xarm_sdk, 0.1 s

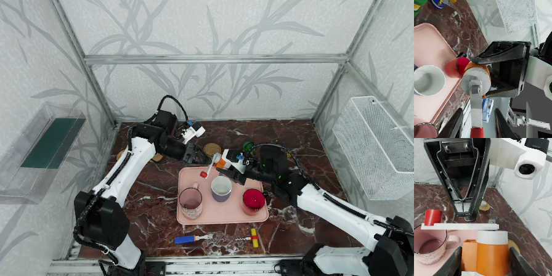R 292 -2 265, 48 82 -30, 87 -39 31, 50. L 285 58 283, -11 -88 -46, -46 -37 81, 37. Camera -116 57 889, 64 -1 -77, -1 -100 0
right.set_servo_cartesian([291.9, -1.7, 265.5, 134.1, -64.2, 108.7])
right.set_gripper_position(446)
left.set_servo_cartesian([284.7, 58.2, 283.5, 119.8, -21.5, -19.1])
left.set_gripper_position(326)

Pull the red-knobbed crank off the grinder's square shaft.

right.set_gripper_position(81)
left.set_servo_cartesian([287.7, 51.7, 278.6, 121.1, -22.1, -19.0])
left.set_gripper_position(323)
